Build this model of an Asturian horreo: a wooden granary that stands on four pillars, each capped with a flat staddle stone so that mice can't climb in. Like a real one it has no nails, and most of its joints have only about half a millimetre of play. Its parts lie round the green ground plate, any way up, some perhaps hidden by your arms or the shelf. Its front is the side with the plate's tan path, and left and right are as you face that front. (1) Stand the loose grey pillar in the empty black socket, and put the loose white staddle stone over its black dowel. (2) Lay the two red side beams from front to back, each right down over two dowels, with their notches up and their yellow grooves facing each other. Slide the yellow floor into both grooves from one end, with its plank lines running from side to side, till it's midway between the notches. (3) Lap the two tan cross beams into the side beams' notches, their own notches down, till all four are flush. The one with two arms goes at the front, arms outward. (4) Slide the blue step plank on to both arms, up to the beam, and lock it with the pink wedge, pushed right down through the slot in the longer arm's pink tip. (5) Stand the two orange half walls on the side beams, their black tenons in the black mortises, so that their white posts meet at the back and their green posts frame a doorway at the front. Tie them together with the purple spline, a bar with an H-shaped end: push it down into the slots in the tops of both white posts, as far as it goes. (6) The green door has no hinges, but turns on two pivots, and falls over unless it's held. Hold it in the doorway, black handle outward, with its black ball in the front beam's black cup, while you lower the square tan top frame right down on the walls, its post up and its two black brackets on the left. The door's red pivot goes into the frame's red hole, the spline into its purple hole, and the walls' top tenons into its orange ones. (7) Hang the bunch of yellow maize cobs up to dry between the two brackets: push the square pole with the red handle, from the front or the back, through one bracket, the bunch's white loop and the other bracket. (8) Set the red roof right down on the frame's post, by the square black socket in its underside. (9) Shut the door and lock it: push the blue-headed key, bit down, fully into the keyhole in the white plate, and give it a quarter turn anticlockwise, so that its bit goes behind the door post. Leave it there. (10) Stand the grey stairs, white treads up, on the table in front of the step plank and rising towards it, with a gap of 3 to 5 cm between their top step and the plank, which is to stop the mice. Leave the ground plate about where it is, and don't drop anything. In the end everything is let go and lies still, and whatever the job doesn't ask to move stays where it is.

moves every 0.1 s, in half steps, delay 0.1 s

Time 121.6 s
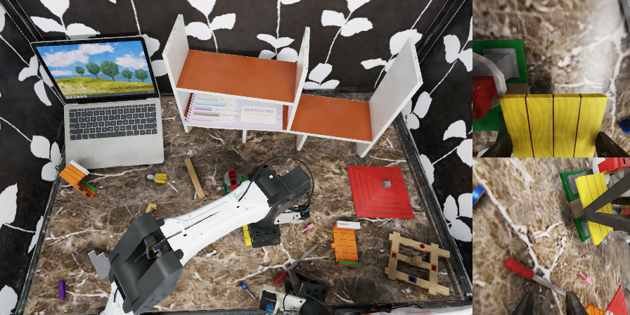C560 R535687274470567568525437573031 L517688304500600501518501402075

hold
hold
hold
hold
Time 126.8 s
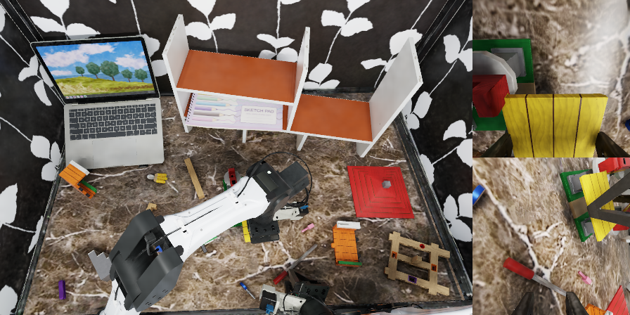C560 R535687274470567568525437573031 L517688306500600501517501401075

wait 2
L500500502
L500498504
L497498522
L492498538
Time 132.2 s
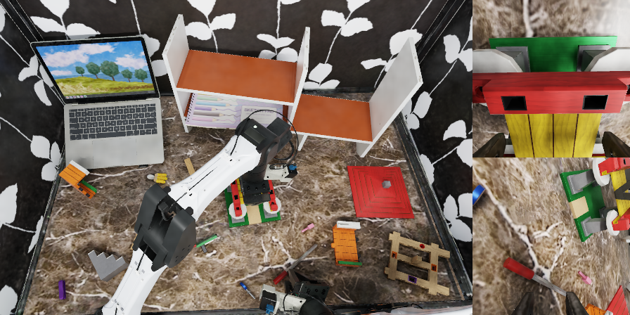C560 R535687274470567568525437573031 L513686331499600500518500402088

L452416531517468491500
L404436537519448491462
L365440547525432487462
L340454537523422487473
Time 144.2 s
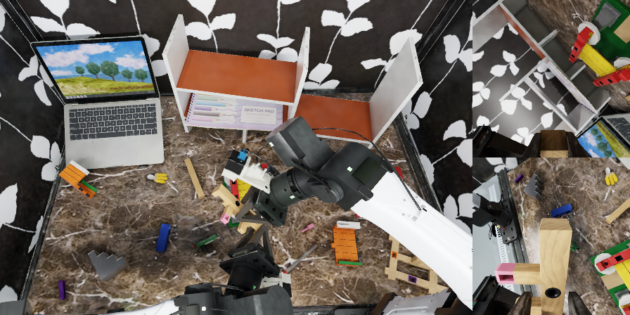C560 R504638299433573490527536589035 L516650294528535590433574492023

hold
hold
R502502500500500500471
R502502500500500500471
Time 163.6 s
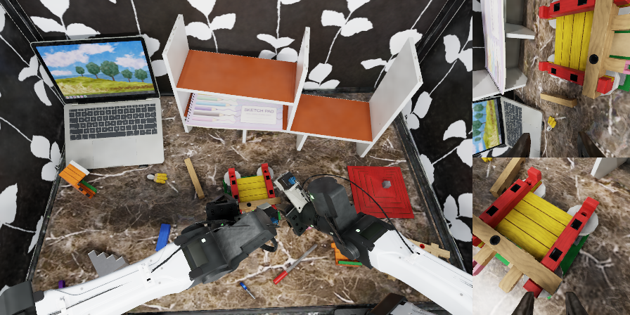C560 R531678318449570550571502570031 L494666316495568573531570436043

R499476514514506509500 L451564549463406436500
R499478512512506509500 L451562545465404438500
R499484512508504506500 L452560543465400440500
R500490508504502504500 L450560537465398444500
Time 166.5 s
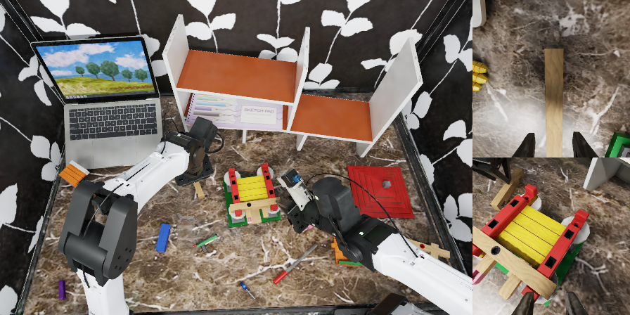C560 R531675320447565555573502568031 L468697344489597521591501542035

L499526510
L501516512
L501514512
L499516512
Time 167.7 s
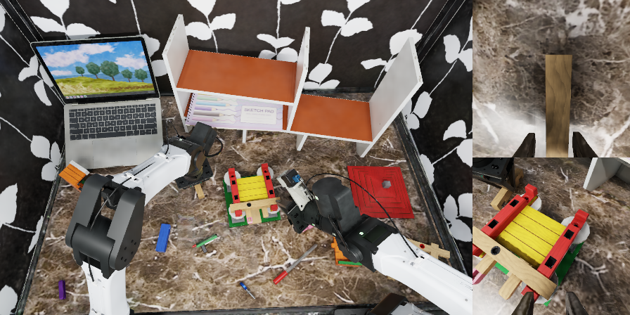C560 R531675320447565555573502568031 L468703345489597522590501543035

hold
hold
hold
hold
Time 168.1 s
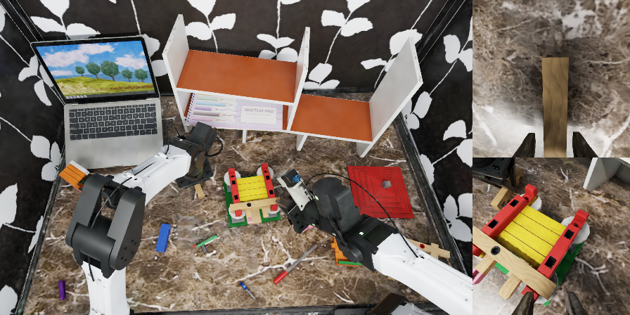C560 R531675320447565555573502568031 L468703346489597522591501542035

L500500500500500500472
L500500500500500500472
L498500500500500500483
L498500498498500500490
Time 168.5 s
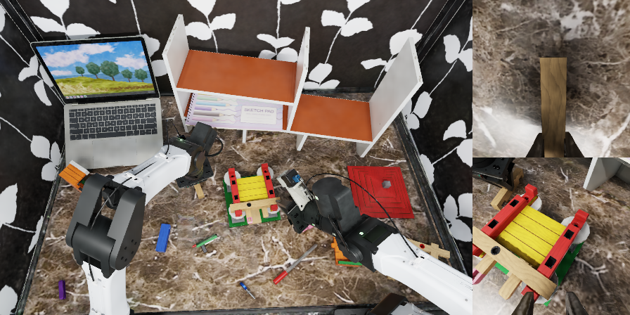C560 R531675320447565555573502568031 L468703346489597523591500541018

L498500498498500500490
L498500498498500500490
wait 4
L497472486494504502490
L491444473486508505490
L522398467490538503490
L556356469498564498490
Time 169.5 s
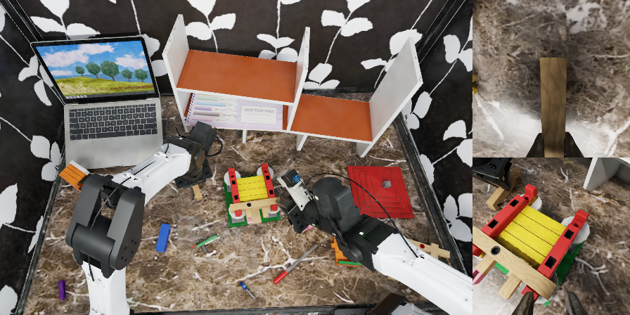C560 R531675320447565555573502568031 L467701343487598517593506537017

L590332465508594494490
L616320460513614491490
L619340456511624491490
L609366456506626494490
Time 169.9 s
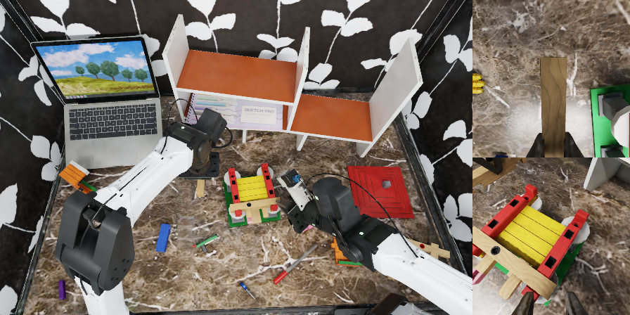C560 R531675320447565555573502568031 L481678340499597523599504489017

L596400461502626498490
L592420465500628500490
L591452477498628500490
L589484485494628502490
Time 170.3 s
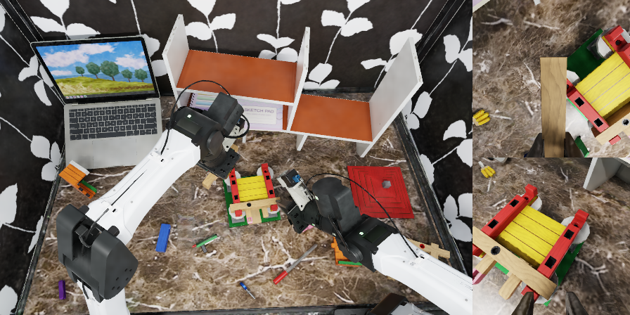C560 R531675320447565555573502568031 L495664339513597522576505435017

L584518497494622500490
L584532509494616496490
L573540518498590492490
L565540526503566488490
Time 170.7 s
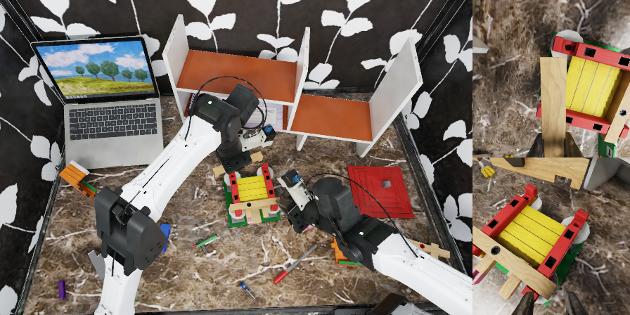C560 R531675320447565555573502568031 L506672343519598509532503405017

L542538508501536490490
L526532497499516490490
L522512493501506490490
L522498495503504490490
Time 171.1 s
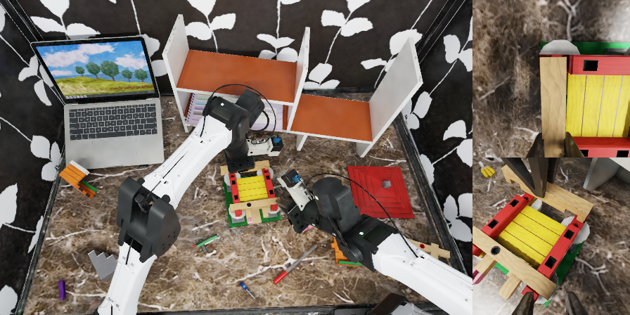C560 R531675320447565555573502568031 L508679344520598505520501402018

L518494495500502492490
L518494495500502492490
L518494495500502492490
L518494493500502492490
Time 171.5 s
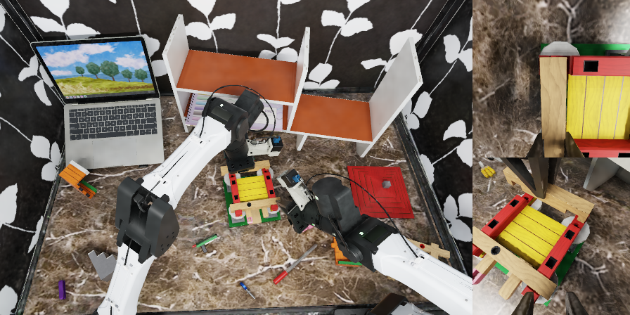C560 R531675320447565555573502568031 L508679344521598505520501402018

L516494495500502494490
L512494495
L510492495
L508492494
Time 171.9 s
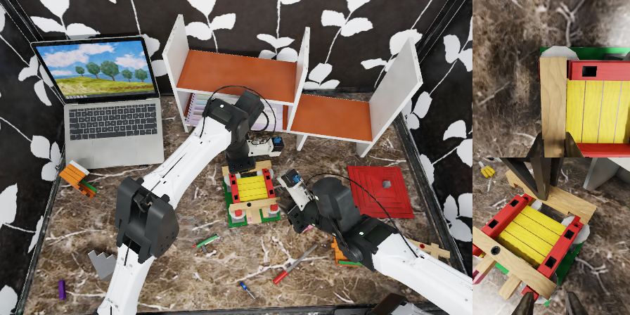C560 R531675320447565555573502568031 L510680344522597505519500402018

L506492498
L502492500
L500492502
L500492502
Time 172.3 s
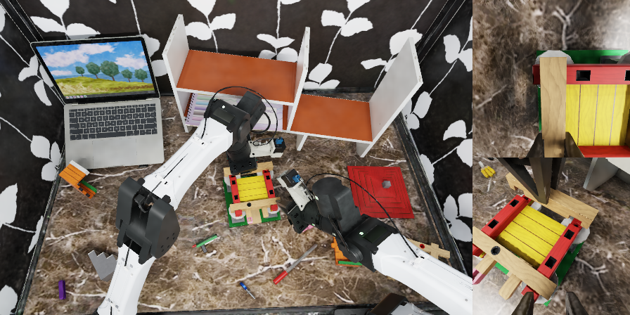C560 R531675320447565555573502568031 L511680343523597504518500402018

L500492502
L500492502
L500492502
L500494502
L500494502
L500494502
L500494502
L498496500
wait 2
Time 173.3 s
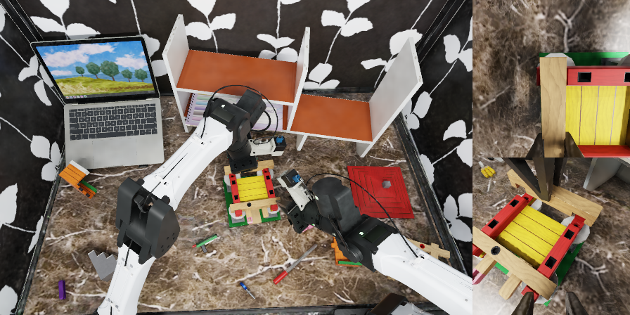C560 R531675320447565555573502568031 L511679344523597505518501402018

L498502498
L496502498
hold
L498502498
L498502498
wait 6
L502502498498500498490
L506504496496502498490
L504510496
L504512498
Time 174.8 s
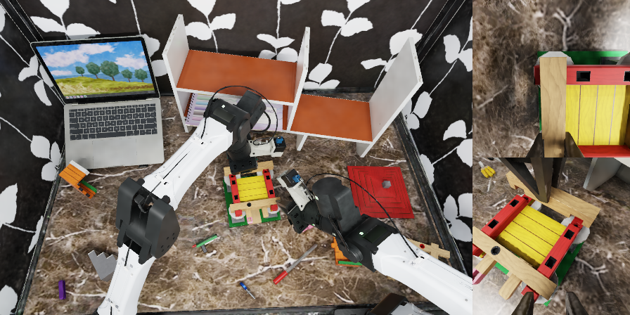C560 R531675320447565555573502568031 L511679343523597504518500402018

L504518500
L504520500
L506514504
L506508504
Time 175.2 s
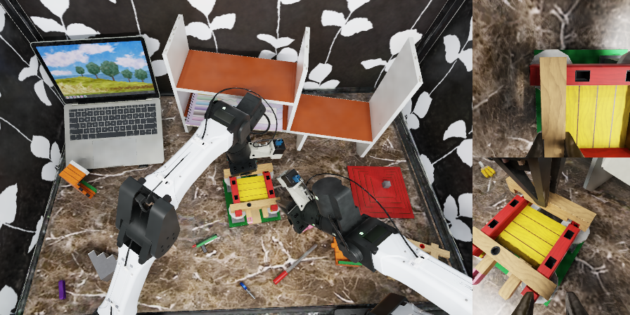C560 R531675320447565555573502568031 L511681343523597503518499402018

L506506502
L504506502
L504506502
L504504502
L504504500
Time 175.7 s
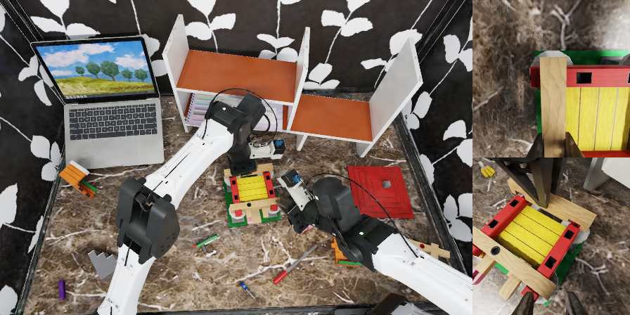C560 R531675320447565555573502568031 L511681343523597503518499402018

L504504500
L502504500
L500504500
L500504502
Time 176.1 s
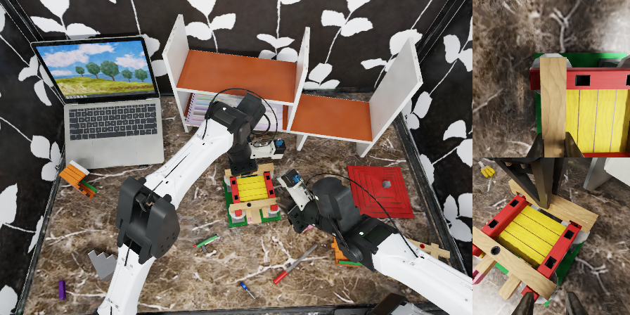C560 R531675320447565555573502568031 L511681343525597503518498402018

L500504502
L500504502
L498504502
L500504502
L500504502
L500506502
L498508502
L498508502
L498508502
L498508502
L500508500
L500508502
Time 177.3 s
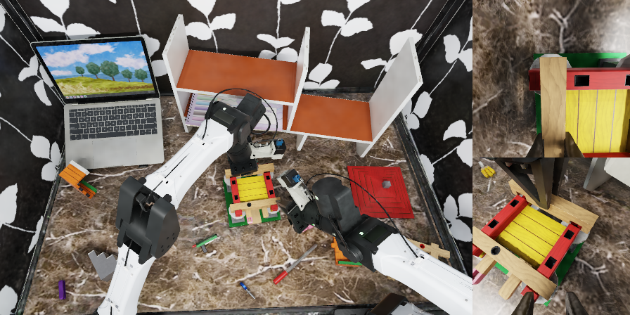C560 R531675320447565555573502568031 L511682343525597503518498402018

L500506502
L498504502
L498504500
L500504500
hold
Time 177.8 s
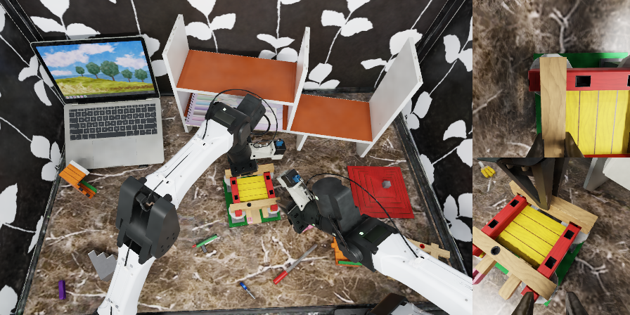C560 R531675320447565555573502568031 L511682343524597503518498402018

hold
hold
hold
hold
L498500500
L498502500
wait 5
L500504498
hold
hold
hold
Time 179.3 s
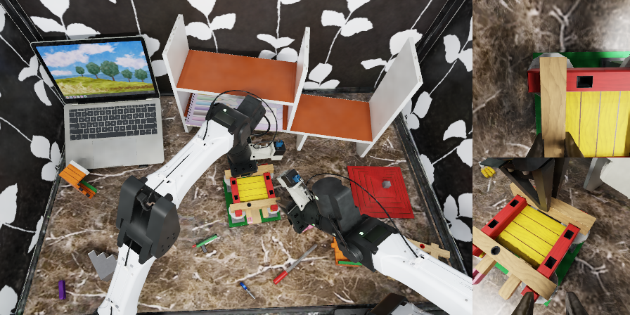C560 R531675320447565555573502568031 L511683343524597502518498402018

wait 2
L498504502
L496508504
L498506502
hold
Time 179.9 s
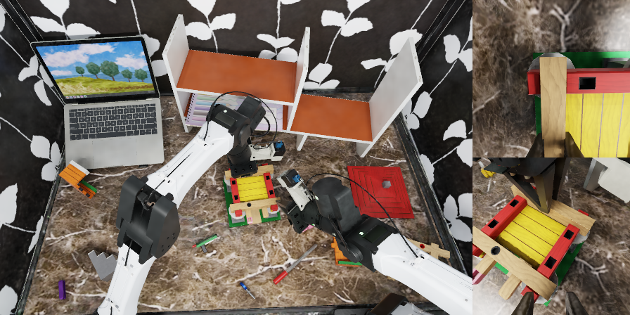C560 R531675320447565555573502568031 L511685343524597503518498402018

hold
L498496500
L498496500
L498496500
L498494500
L498494500
L498494500
L498494500
L498494500
L498494500
L500494500
L500498500500500500490
L500502500
L502506500500500502490
L502508500
L500512498
L500514500
L500514498
L500512498
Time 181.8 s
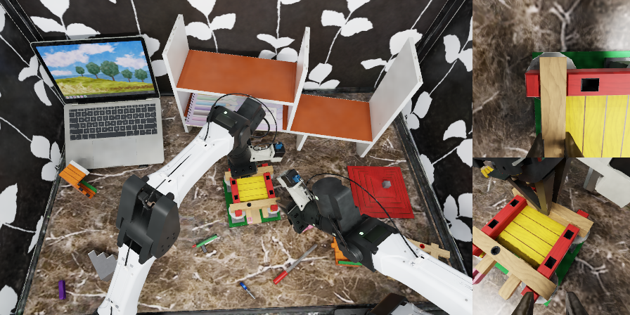C560 R531675320447565555573502568031 L511686343524597503517498402018

L500510498
L500508498
L500508498
L500508498
L500508498
L500508498
L500508498
L498508498
L498508498
L498508500
L498508498
L498506500498498502514
L498504500498500502514
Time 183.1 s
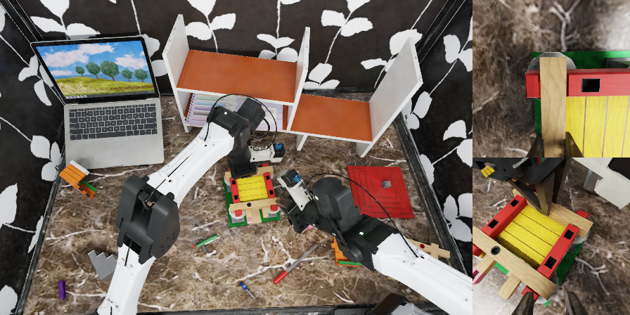C560 R531675320447565555573502568031 L511686343524597503517498402019

L498502500498500500512
L504498500
L506496500
L506496498
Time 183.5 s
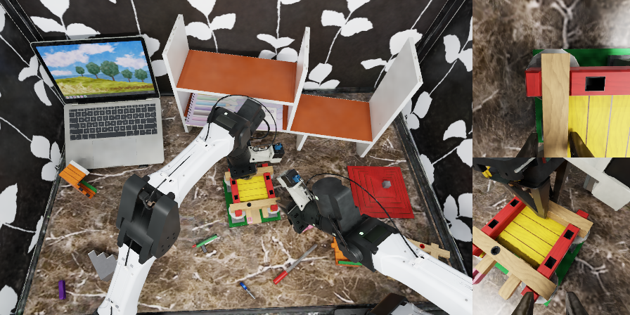C560 R531675320447565555573502568031 L511687343522597503518499402030

L506496498
L506496500
L506496500
L506496500
L506496500
L506496500
L504496500
L504496500
L502496500
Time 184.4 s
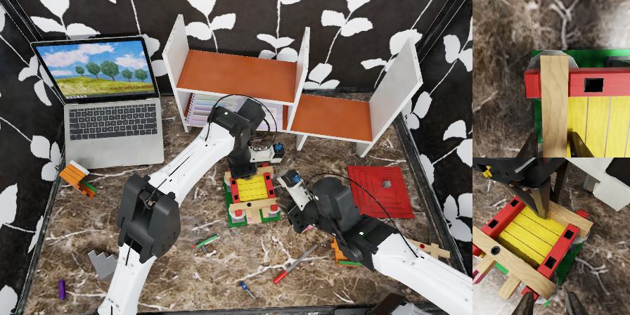C560 R531675320447565555573502568031 L511687343523597502517498402030

hold
L500496502
L500496502
L500498502
L498498504
L498498502
hold
L486472493498496504500
L473444485492490508500
